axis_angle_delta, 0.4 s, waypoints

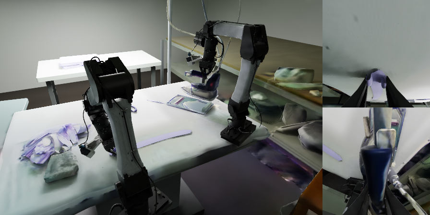R 238 -372 212, 4 2 -100, 26 -97 -1, 29. L 291 186 14, -8 -25 -97, 95 -31 0, 37. Camera -316 541 580, 61 -63 -47, -72 -70 0

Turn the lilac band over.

right position: -0.1 0.1 -0.1; rotation: 0.34 -0.54 -0.77 0.4; gripper: 0.0
left position: -0.3 -0.3 1.4; rotation: 0.80 -0.21 -0.57 3.4; gripper: 0.0
